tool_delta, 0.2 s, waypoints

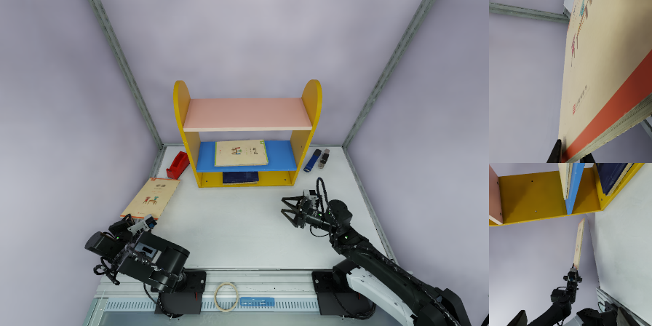R 159 676 347, -85 17 49, 11 98 -15, 69. L -465 762 337, -29 33 90, 20 94 -28, 13. Camera 894, 1 77 64, 100 -1 0

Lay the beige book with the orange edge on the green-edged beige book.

R487494497513503495501 L499502483488492493487
